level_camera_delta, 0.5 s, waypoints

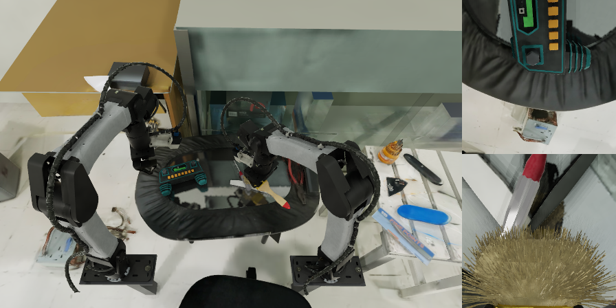R 105 810 437, 0 100 0, 69 0 73, 48. L -248 711 457, -1 100 0, 28 0 -96, 93. Camera 872, 1 83 56, 100 -1 0

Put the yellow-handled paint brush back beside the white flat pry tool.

R539506573499540500496 L500500500500500500501
